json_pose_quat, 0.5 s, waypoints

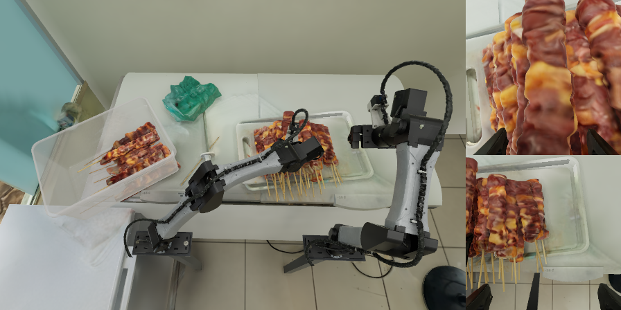R 272 -350 306, 47 -1 -88, 2 -100 2, 93. L 321 -142 137, 65 -9 -75, -15 -99 -2, 70. Camera -151 34 973, 47 3 -88, 3 -100 -2
{"right": {"position": [0.272, -0.350, 0.306], "rotation": [0.008, 0.970, 0.014, 0.242], "gripper": 0.093}, "left": {"position": [0.321, -0.142, 0.137], "rotation": [0.019, 0.933, -0.075, 0.353], "gripper": 0.070}}

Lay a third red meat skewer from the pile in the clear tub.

{"left": {"position": [0.328, -0.141, 0.132], "rotation": [0.017, 0.927, -0.066, 0.368]}}
